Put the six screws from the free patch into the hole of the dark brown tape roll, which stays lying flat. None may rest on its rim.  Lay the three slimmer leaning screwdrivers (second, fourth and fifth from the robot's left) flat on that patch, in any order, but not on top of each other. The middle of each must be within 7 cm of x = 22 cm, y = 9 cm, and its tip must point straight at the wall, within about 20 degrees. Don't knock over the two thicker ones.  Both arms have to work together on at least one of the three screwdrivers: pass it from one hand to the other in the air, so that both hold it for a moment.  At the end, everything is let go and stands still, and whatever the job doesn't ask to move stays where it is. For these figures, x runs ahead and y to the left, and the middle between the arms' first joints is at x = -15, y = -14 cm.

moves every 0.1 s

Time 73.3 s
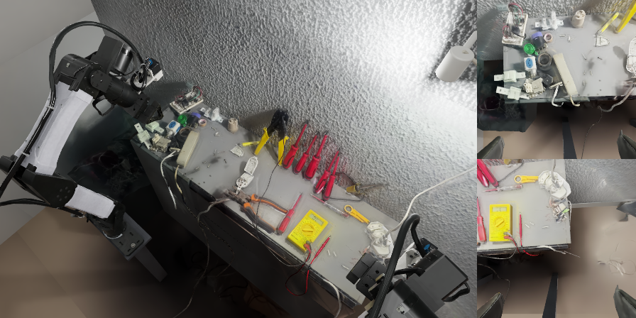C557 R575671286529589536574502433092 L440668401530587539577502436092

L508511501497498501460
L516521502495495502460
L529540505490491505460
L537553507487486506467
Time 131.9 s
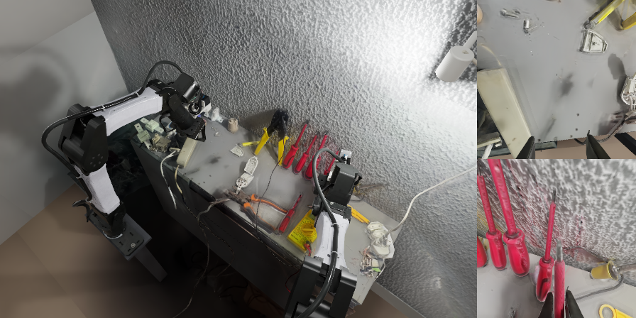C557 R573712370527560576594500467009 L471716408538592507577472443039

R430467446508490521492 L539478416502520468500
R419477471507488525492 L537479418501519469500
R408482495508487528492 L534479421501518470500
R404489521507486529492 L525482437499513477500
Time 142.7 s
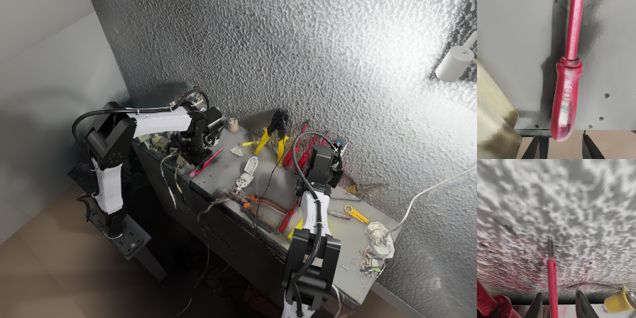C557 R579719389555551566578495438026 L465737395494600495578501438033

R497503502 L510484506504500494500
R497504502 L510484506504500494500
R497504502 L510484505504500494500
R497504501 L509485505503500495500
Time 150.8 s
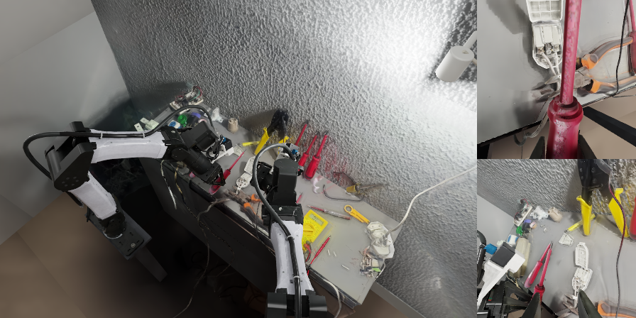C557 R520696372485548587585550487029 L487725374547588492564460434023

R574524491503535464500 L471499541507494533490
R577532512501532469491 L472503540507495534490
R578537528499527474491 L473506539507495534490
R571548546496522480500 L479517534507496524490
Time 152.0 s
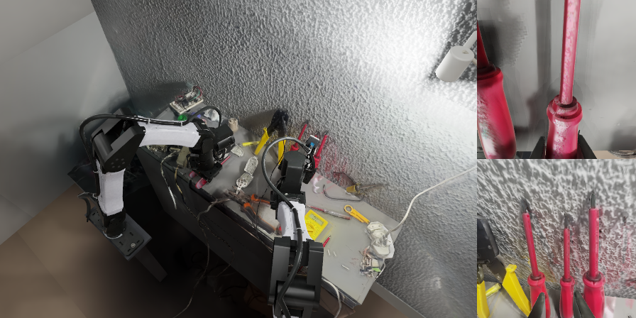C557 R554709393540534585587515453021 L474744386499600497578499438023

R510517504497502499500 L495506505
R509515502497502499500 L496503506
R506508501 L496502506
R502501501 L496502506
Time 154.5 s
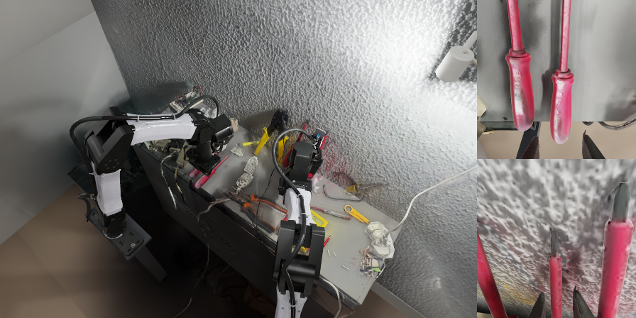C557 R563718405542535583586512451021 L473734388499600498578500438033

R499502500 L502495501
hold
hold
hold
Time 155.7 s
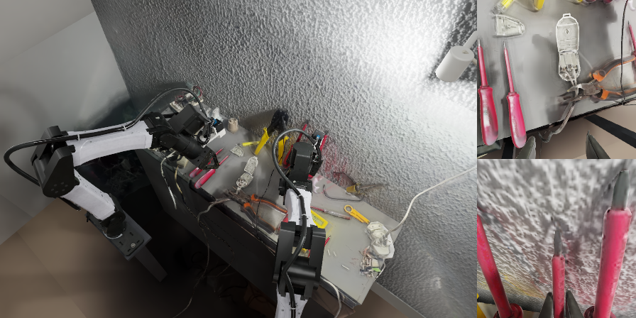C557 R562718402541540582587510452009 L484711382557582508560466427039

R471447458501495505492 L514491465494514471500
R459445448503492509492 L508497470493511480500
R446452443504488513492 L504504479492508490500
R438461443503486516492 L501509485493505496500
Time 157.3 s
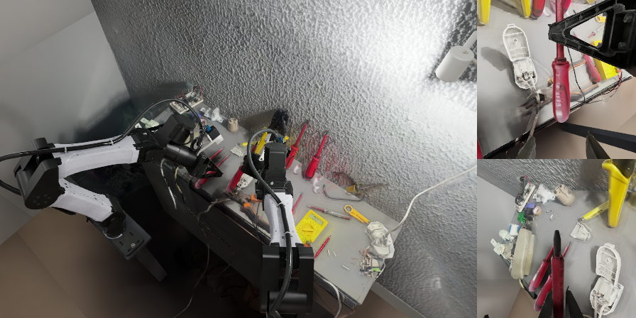C557 R508710388464555576578562492009 L487709373575566496541449424039

R489490501502497503492
R489491501502497502492
R491491501502498502492
R494493501
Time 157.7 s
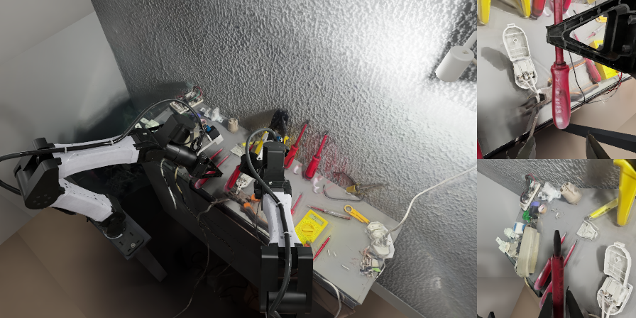C557 R505709388461554575577564494009 L487709373575566496541449424039

R498495501
R500495501
R500496501
R500497500
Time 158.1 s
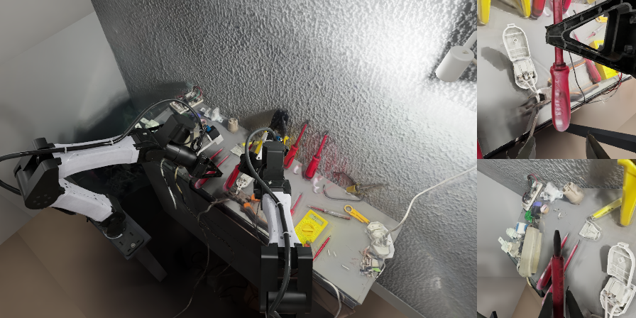C557 R505709388461553575576564494009 L487709373575566496541449424039

R500498500
hold
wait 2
L508506501499499500500
L515512500498498500500
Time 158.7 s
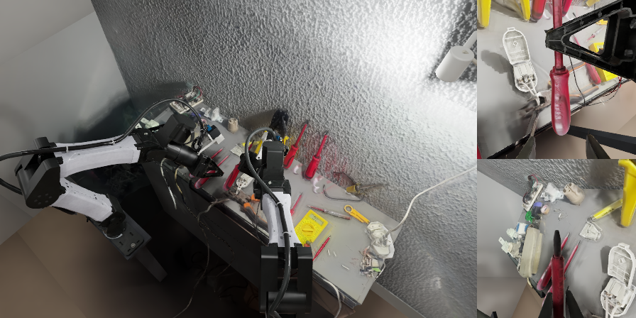C557 R505709388461553575576564494009 L488709374576565497540449424039

L522521499496497501500
L526526497495496502500
L523524497495496502500
L517521497496496503500
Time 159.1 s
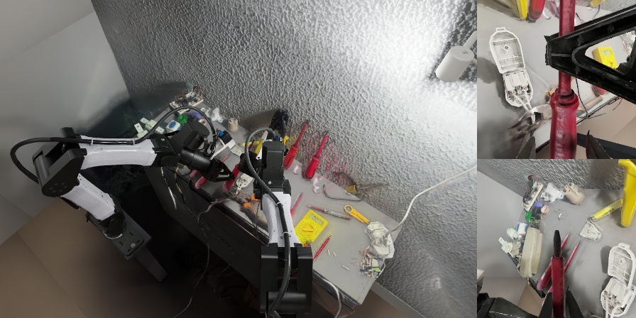C557 R505709388461553575576564494009 L497717374576565496542446427039

L509511498498497502500
L504505499
L502500500
L502500499
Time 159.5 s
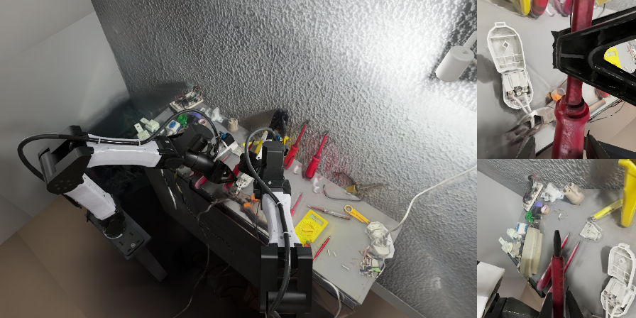C557 R505709388461553575576564494009 L498719374575566497544446429039

L502500499
L502500499
hold
hold
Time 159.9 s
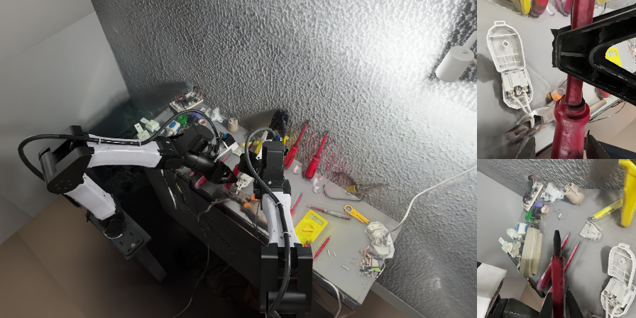C557 R505708388461553575576564494009 L498719374575566497545446429039

hold
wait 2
L501498500
L501498500
L501498500500500499471
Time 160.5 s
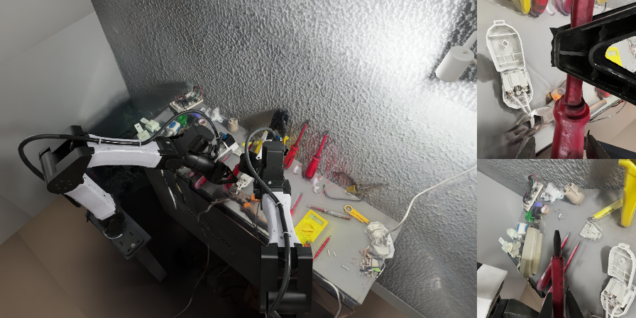C557 R505708388461553575576564494009 L498719373575566497544446429032

L501498500500500499471
L500499501500500500485
L499499502500499500487
L499499501500499500487
L499499501500499500487
R501499499500499500522
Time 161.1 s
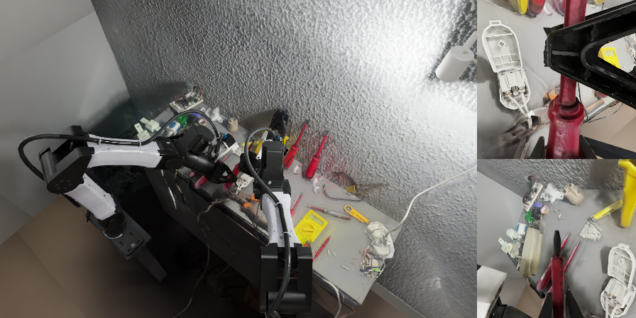C557 R505708388461553576576564494011 L498719373575566496544445429024

R501499499500499500522 L499499501
R506492488500500500516
R512486477
R525478458498503496500 L495501502499500507490
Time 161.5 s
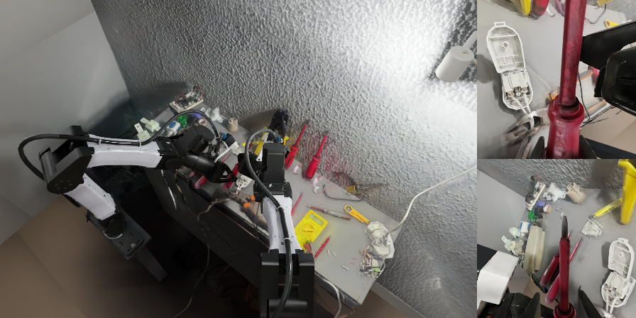C557 R506705383461553576576564494029 L498720373574567497546446429024

R539474446497507492500 L491504504499499514490
R552478441495514483500 L488503511501497523490
R559484441493520477500 L486504517503496530490
R562493444492524473500 L483507521504496534490
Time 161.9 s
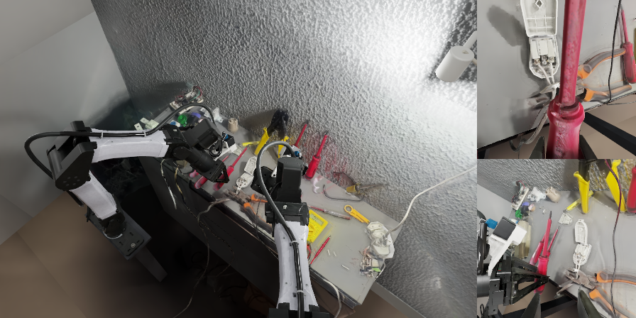C557 R519693362479560577582553481029 L490723375548587495565460435024

R566498447490526471500 L483508522505496535490
R557503459491522475500 L485511520505497536490
R547505471492518480500 L487513519504497537490
R532511484493511487500 L490525517505498526490
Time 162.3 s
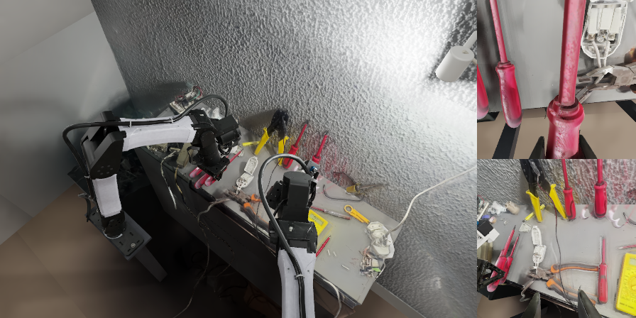C557 R532689349507565575586534462029 L483727379508600494577490438024

R521515491494507491500 L492535517505498515490
R513515495495504495500 L492538510504499507490
R510514497495503496500 L492541504502499505490
R508511498496502497500 L491537500500499505490
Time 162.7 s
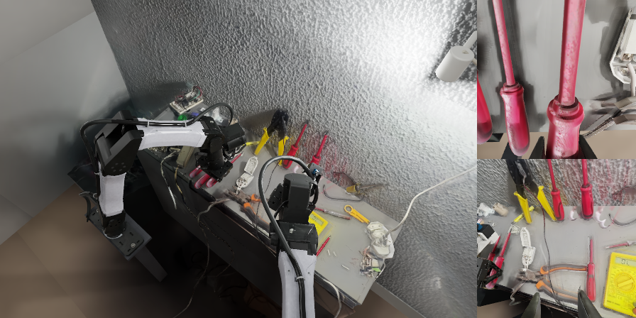C557 R535690348512566574586530459029 L483737382502600499578498438024

R508511498496502497500 L491531499499499505490
R506511499496501498500 L493525499499500504490
R504510499497501499500 L493523498499500503490
R502509500 L493518498499500504490
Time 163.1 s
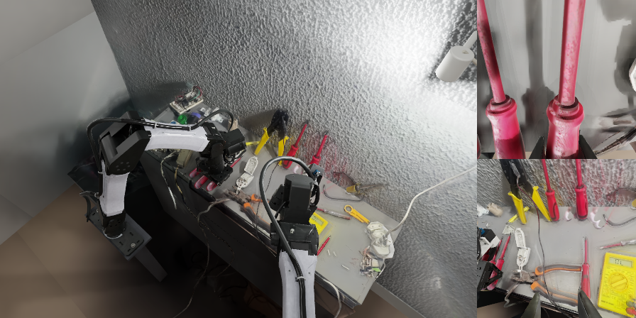C557 R536691347515567573586527457029 L483742382501600499578498438024

R501508501 L493514498499500504490
R500505501 L494510498499500503490
R500503501 L494509499
L494509499
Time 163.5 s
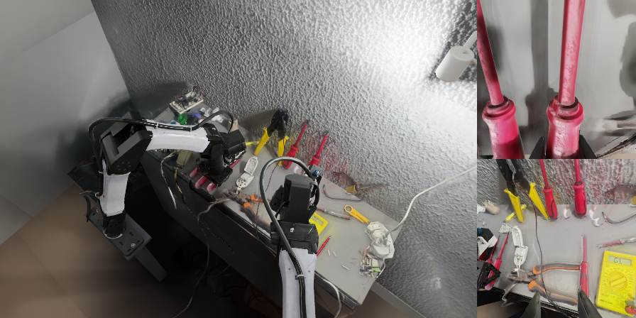C557 R537692347515568572586527457029 L483743382501600499578499438024

L494509498
L495508498
L497505499
L499502500
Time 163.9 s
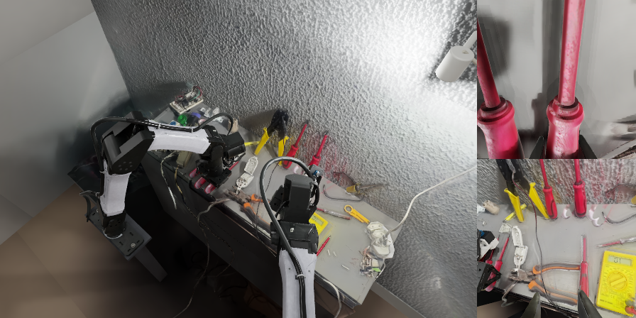C557 R537692347515568572586526457029 L481745381499600498578500438024

hold
hold
L500500500500500500514
L500500500500500500509
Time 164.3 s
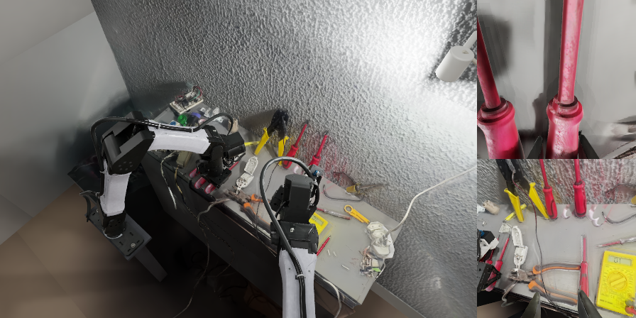C557 R537692347515568572586526457029 L481745381499600498578500438030

L500486500500500500505
L500472500
L499445504502500498500
L502421511505500494500
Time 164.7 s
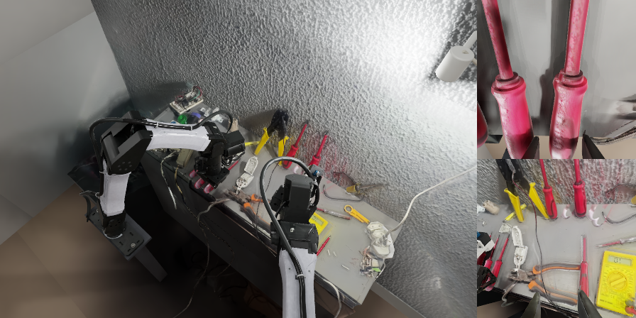C557 R537692347515568572586526457029 L478739380492600495578503438032

L493410523514500485500
L482412533523500477500
L466422536526501478500
L457433534525501482500
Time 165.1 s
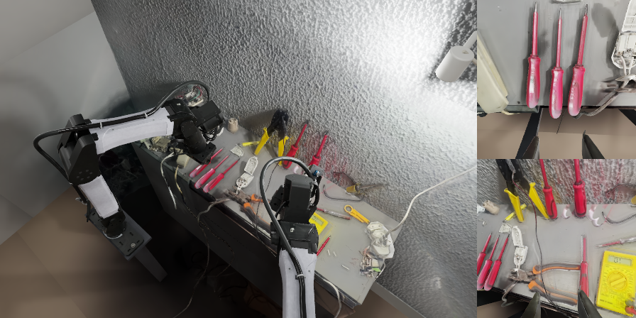C557 R537692347515568572586526457029 L472712389515597516580498440032

L465453526519502488500
L473467519515503493500
L486482509508504497500
L492490504505503499500
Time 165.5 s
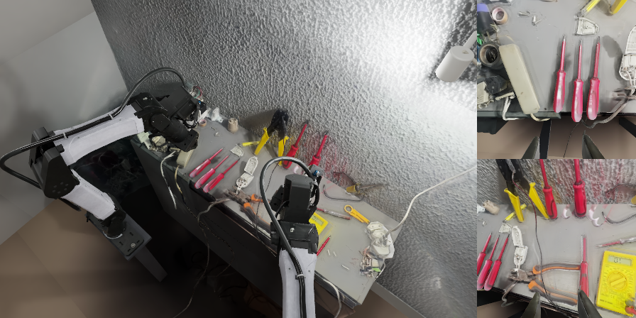C557 R537692347515568572586526457029 L465702395524593530579499439032

L496494501503503499500
L497494501502502499500
L497492501
L497492501
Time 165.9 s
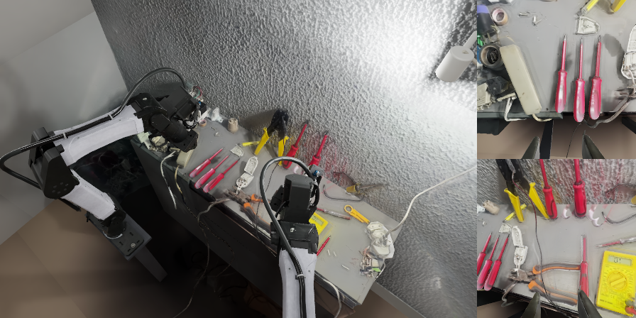C557 R537692347515568572586526457029 L464702395524592530578500438032

L498492501
L499495500
L500497500
hold
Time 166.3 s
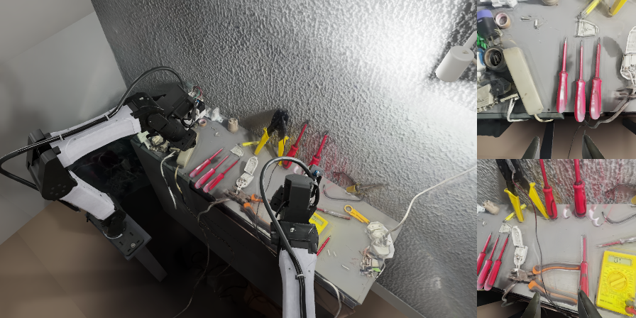C557 R537692347515568572586526457029 L464701395525592531578500438032

hold
hold
hold
hold
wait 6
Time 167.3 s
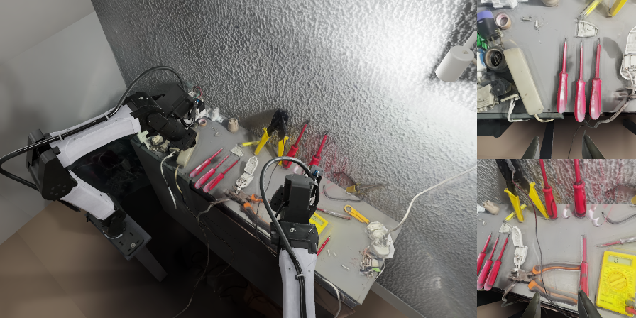C557 R537692347515568572586526457029 L464701396525592531578500438032

hold
hold
hold
hold
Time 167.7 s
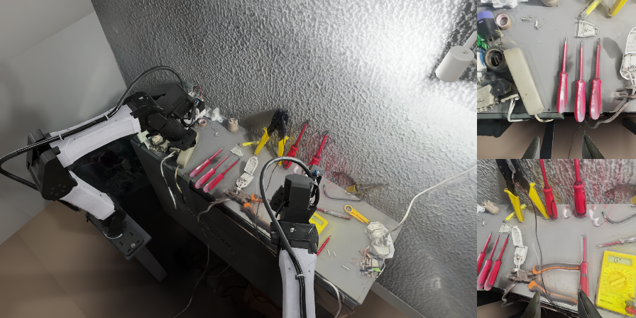C557 R537692347515568572586526457029 L464701396525592531578500438032

done
